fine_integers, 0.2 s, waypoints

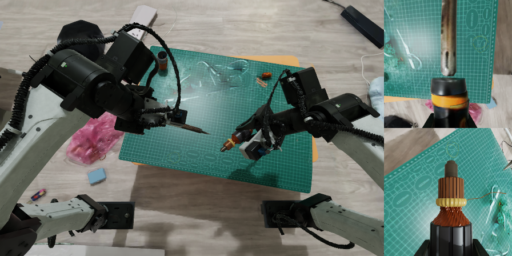R 217 -120 180, 2 63 -77, 69 55 47, 37. L 238 127 243, 13 -22 -97, -97 20 -17, 24. Camera 49 29 729, 32 -1 -95, -1 -100 1
21659,-12034,17985,-10268,-25611,-9252,3720,23831,12739,24313,19240,-23977,3989,2431

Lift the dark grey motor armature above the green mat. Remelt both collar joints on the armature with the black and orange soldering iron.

21319,-11866,19442,-10063,-25454,-10081,0,24425,11502,24519,18896,-23881,4526,0
